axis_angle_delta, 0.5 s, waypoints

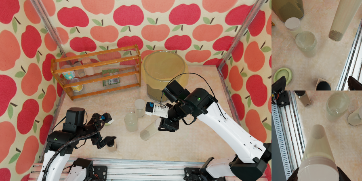R 173 -63 269, -1 41 -91, 97 -21 -11, 54. L 160 175 228, 37 -67 -65, -89 -45 -5, 95. Camera -97 33 919, 57 3 -82, 2 -100 -2

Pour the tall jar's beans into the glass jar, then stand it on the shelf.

right position: -0.4 0.8 3.1; rotation: 0.93 0.15 -0.35 10.4; gripper: 3.7
left position: -0.2 -6.3 0.6; rotation: -0.24 -0.80 -0.56 9.0; gripper: 9.6
